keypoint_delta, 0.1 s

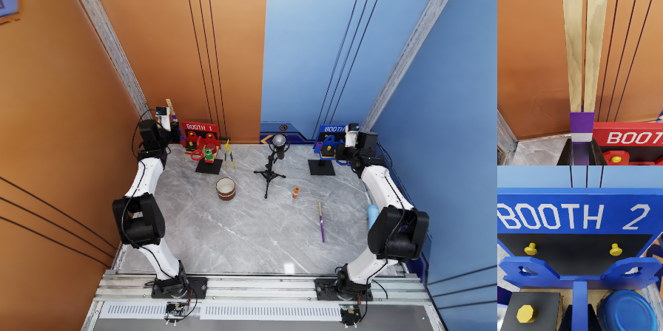R 402 649 623, 1 52 85, 100 0 -2, 10. L -318 573 690, 14 18 97, 99 0 -14, 14. Camera 892, 0 78 63, 100 1 0

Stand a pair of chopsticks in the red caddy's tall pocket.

R500504500509504498490504498 L500500500493499500508499498
